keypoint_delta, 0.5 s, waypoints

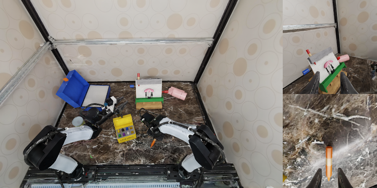R 101 833 332, 11 98 16, 85 -1 -53, 28. L -104 620 461, 75 -18 64, 66 15 -73, 35. Camera 897, 0 77 64, 100 0 0

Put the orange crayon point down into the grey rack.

R503540508494501502502501498 L487492473502577499500574508
